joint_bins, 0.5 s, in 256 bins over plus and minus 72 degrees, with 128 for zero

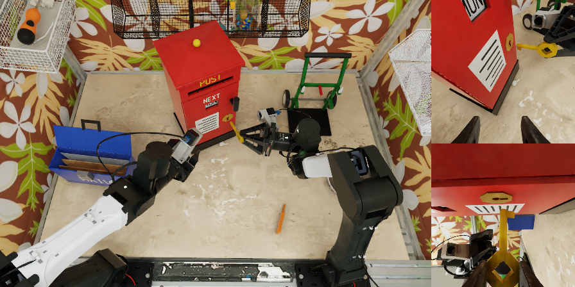R joints 12 116 48 68 -68 91, 377 -60 145, 16 99 -1, -3 0 -100, 33. L joints -35 70 41 -1 -5 12, 321 94 180, 75 -43 -50, -59 -77 -22, 45. Camera -5 10 855, 45 2 -89, 1 -100 -2

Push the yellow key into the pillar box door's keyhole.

128 128 128 127 128 127 73 128 128 128 128 128 128 124
